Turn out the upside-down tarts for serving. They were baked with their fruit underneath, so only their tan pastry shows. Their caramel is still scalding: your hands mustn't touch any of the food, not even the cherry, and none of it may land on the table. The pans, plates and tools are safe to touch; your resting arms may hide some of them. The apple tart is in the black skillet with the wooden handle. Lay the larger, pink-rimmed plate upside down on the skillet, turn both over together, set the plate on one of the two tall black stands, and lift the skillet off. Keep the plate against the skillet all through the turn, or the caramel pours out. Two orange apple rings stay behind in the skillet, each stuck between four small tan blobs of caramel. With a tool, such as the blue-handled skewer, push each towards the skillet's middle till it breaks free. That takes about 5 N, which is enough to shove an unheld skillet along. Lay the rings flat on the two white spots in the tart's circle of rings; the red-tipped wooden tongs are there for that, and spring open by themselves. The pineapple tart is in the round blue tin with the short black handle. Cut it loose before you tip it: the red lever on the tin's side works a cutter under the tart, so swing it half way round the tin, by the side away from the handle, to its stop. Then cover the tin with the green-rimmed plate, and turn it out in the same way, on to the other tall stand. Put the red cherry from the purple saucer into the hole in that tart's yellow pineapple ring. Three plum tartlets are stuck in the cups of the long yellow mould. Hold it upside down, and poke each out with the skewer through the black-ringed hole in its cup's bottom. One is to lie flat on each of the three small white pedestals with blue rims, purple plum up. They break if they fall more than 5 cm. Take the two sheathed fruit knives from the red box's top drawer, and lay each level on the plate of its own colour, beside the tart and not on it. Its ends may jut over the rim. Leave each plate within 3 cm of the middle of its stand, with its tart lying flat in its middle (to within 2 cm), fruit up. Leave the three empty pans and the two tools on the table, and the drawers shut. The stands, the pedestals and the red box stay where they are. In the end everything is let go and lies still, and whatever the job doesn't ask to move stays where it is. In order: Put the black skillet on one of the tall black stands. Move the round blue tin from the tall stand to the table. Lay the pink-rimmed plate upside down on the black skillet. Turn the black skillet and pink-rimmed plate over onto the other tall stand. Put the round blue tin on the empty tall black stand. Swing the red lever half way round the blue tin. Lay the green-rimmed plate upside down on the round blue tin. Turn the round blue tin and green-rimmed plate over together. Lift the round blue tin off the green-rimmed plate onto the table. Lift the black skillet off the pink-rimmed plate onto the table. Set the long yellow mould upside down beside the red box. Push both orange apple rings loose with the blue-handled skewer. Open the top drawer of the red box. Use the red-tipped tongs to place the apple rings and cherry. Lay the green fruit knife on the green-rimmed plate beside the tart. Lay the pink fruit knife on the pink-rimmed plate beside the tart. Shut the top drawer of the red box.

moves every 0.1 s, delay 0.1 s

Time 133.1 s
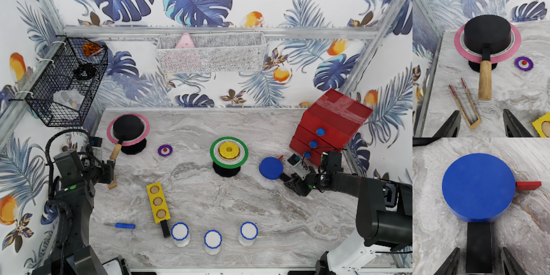C551 R586716367454576546571500570049 L418679367506558581599504490051

R499501497 L503507513496502499500
R499501497 L502503511498502500500
R499501497 L502502511498502500500
R500501497 L502505511497502500500
R500501498 L503505511497502500500
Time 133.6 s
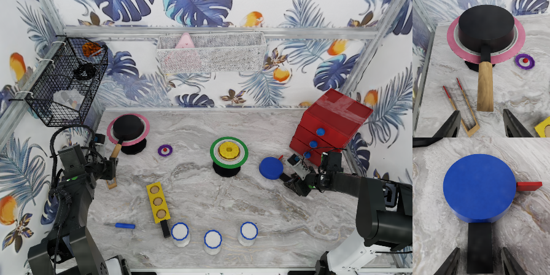C551 R586716367454576546571501570049 L418682371509562578599502487051

L502503508
L502503508498501500500
L501504508498501500500
L502505509497501500500
L501503507
